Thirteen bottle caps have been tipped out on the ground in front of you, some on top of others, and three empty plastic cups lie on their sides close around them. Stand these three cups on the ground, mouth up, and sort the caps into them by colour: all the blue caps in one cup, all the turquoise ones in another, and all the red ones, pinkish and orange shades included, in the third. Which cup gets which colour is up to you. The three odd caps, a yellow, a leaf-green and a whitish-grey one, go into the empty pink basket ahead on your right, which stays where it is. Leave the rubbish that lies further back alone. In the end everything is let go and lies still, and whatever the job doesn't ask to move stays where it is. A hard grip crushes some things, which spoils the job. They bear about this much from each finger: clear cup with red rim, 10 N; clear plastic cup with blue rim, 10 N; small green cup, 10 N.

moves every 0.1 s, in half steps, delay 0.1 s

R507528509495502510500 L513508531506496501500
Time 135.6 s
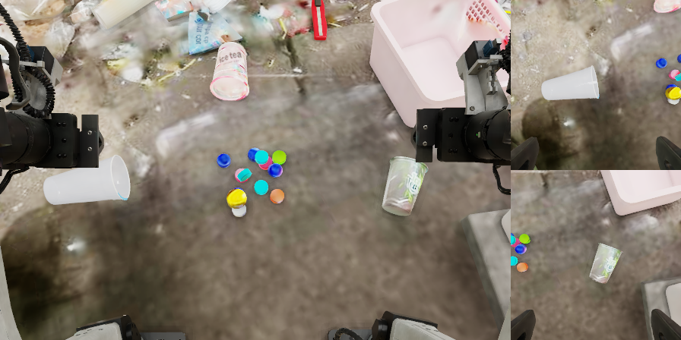C566 R567628322500589547600501498094 L433630323501589545600500497094

R514558517490504519500 L524516563512490501500
R528606525479508532500 L551536597514492499500
R537634534472510540500 L565548619516490498500
R541648538470512543500 L574556628516490496500
R541650538472514546500 L578556630516490496500
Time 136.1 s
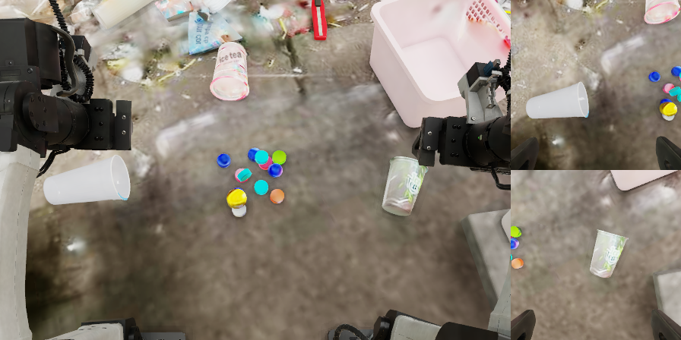C566 R573646323491594532598513489094 L443637335502588547600500496094

R533642533474514544500 L580554630518490496500
R527636529474516542500 L582556630518492498500
R510616525478514536500 L580558626516492498500
R494602520483512533500 L580558626514492497500
R481574512490508525500 L582552628516492498500
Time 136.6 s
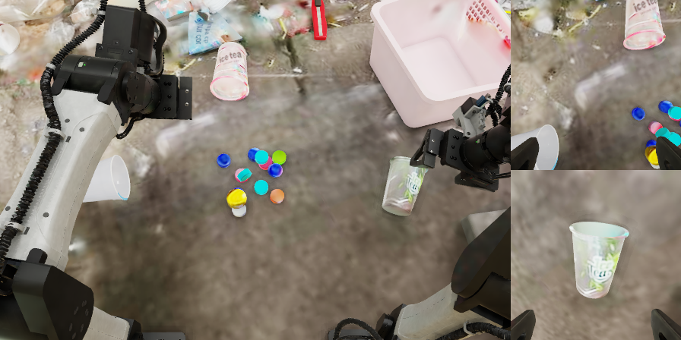C566 R582677329470595512591532473094 L462656359503587548600500495094

R475556506494508518500 L586538633520492496500
R478532500497506514500 L588530633522494496500
R480516496495504512500 L588532631520494496500
R484506496497504512500 L579536624518496496500
R482506496495504512500 L570542613516496496500
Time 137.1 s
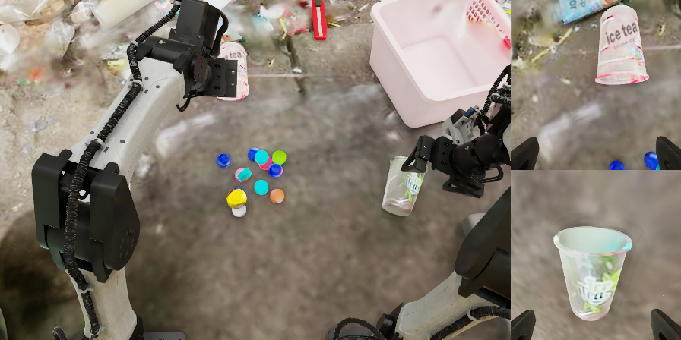C566 R581683330468594511589534471094 L478668379503585552600500494094

R482506496495504512500 L549542593514496497500
R482506494495504512500 L536540582514496497500
R482506494495504512500 L522530562512496497500
R482506494495504512500 L515524550510496497500
R482506494495504512500 L511508535508496499500
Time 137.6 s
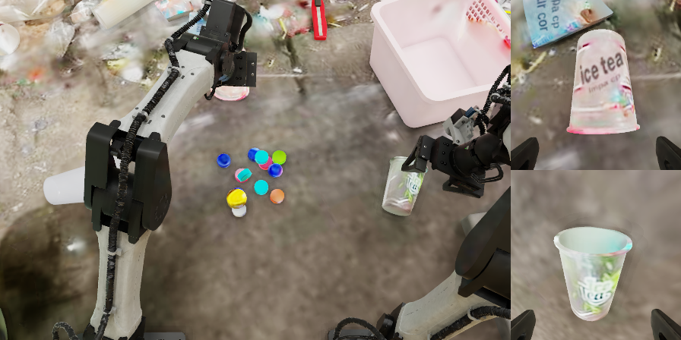C566 R581683330468594511589534471094 L485681394503584555600500494094

R482506494495504512500 L508494527508496499500
R484506495495502510500 L506488523508496499500
R489506493495502508500 L504488518508496499500
R491504493495500506500 L504492516506498499500
R493502493 L504492516506498499500
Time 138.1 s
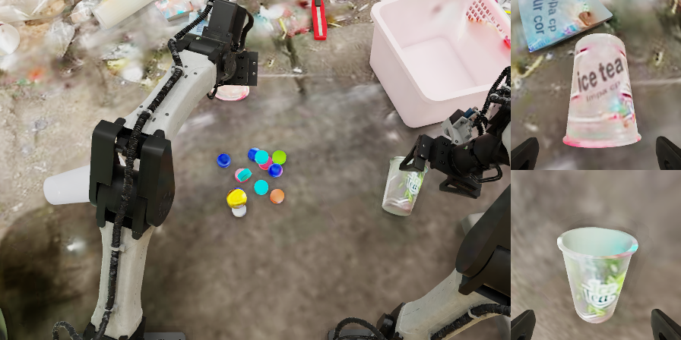C566 R580684330465593511588537469094 L486681395503583555600500495094

R493502493 L504492516506498499500
R493500491 L504492516506498499500
R495500491 L504492516506498499500
R495500491 L505494515506498499500
R495500491 L503498510
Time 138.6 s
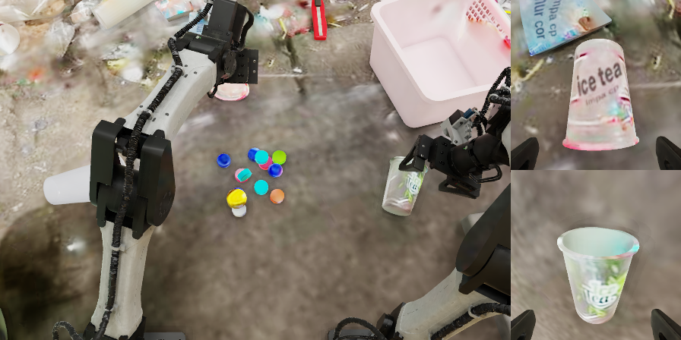C566 R580684330464593511587537469094 L486680396504582557600499495094

R493500491 L502502504
R495500491 L502502502
R495500491
R495500491
R495500491
R495500491
R495500491
R495500493
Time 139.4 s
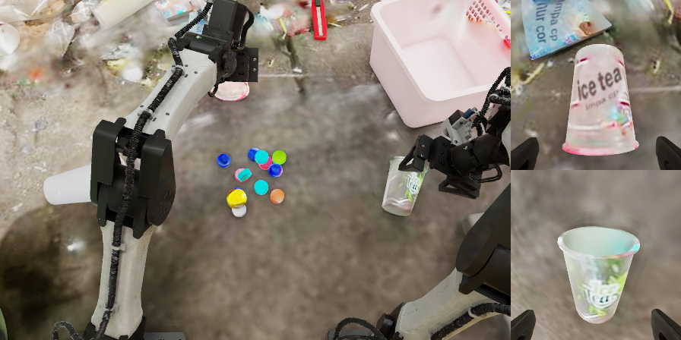C566 R580684330464593510587538469094 L486680397503582558600499495094

R496500496
hold
hold
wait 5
R497528512504502498495 L502524518
R494554524508504497495 L505546535502498498500
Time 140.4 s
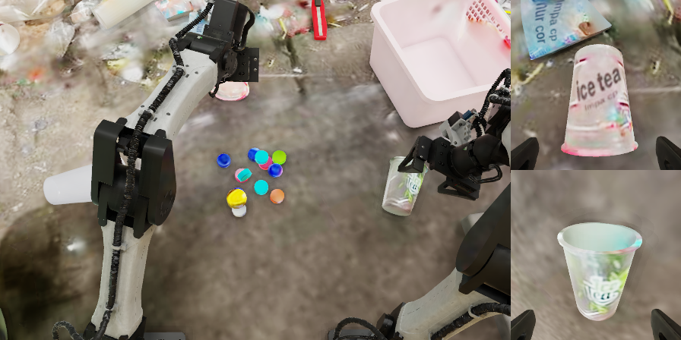C566 R579684329463592509587538468093 L486680397503581558600499495094

R489576527508504497495 L506566545
R489578533509504495495 L502576542498498500500
R493562531511504495495 L497558536
R493546527511504495500 L495536534
R500524524509502495500 L492512521
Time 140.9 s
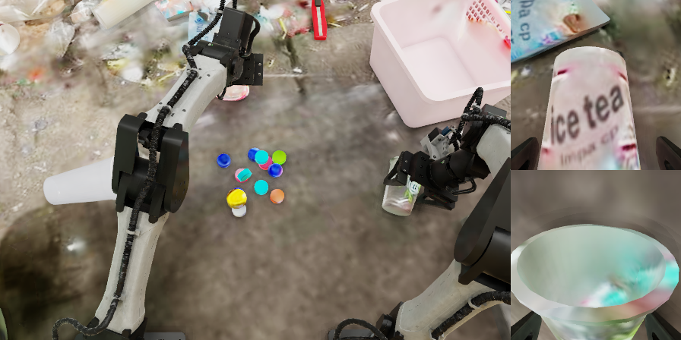C566 R574699328461592506586538466084 L489694405503582557600499496094

R502510522509502495500 L493498513
R504504520508500497495 L491496505500498500495
R504504520508500497495 L490498503500498500495
R504504518508500497495 L490500503498498500495
R506502517506500497495 L488506499496498502495
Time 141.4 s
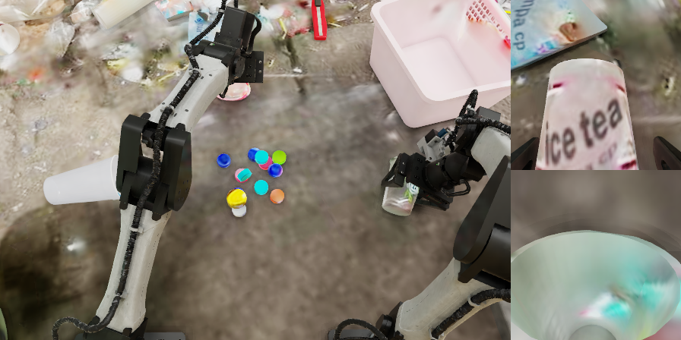C566 R574700329462592507586538466079 L490693407504581559600499496090

R504502516506500497495 L488506499496498502495
R504502516506500497495 L486510495496498502495
R504502516506500497495 L485512491494498501495
R504502516506500497495 L485514491494498501495
R506500517506500497495 L487514491494498501495
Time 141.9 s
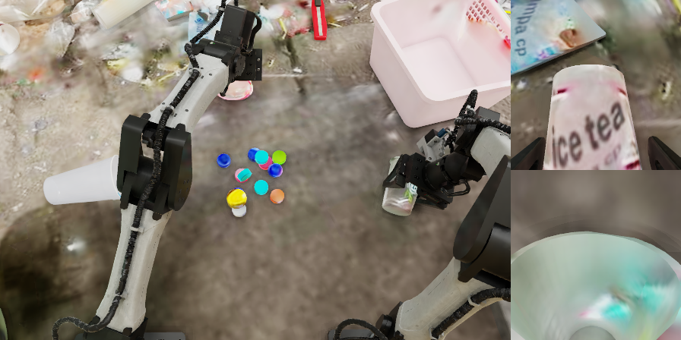C566 R574700329462592507586539466069 L490692407504580560600498496081

R506500517506500497495 L487514491494498501495
R506500517507500495495 L487514491494498501495
R506500517507500495495 L485514491494498501495
R506500517507500495509 L485514491494498501495
R506500517506500497500 L487514491494500501495
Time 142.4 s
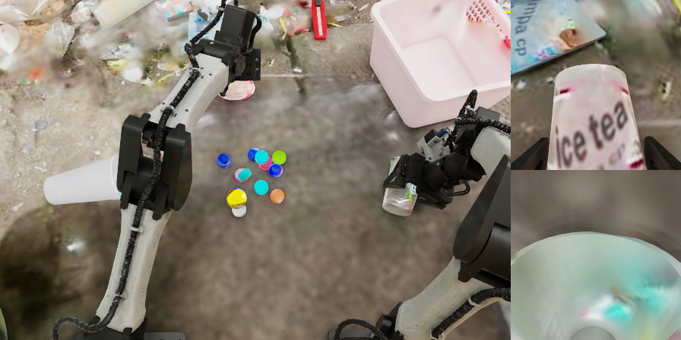C566 R574700329461592507586539466068 L490692407504580560600498496075

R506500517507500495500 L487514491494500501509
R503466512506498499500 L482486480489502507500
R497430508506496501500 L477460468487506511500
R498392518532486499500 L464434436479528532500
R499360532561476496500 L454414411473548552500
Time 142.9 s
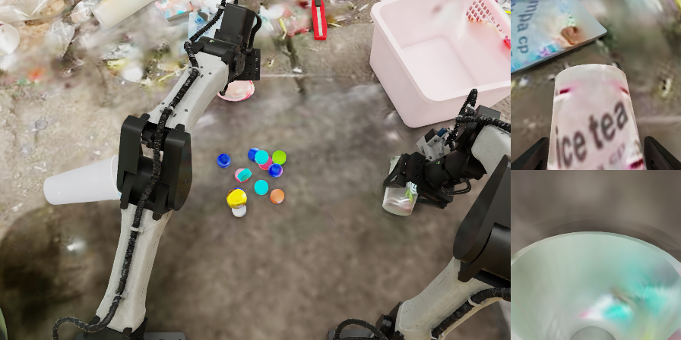C566 R573697329460592507586540467068 L489692405502582557600501494076

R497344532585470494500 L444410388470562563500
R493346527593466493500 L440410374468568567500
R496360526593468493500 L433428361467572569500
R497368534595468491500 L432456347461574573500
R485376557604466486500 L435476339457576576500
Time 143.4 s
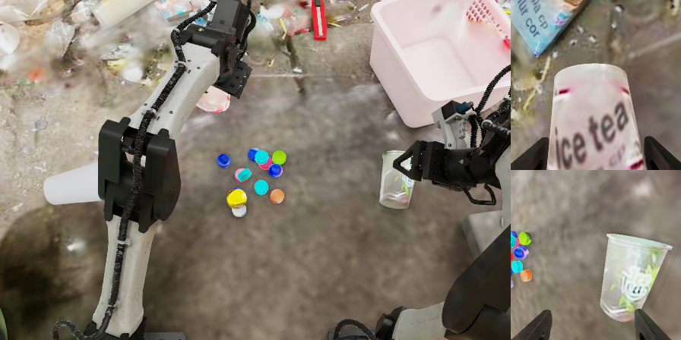C566 R571673332458582539589546499067 L481683389490589545587529461076

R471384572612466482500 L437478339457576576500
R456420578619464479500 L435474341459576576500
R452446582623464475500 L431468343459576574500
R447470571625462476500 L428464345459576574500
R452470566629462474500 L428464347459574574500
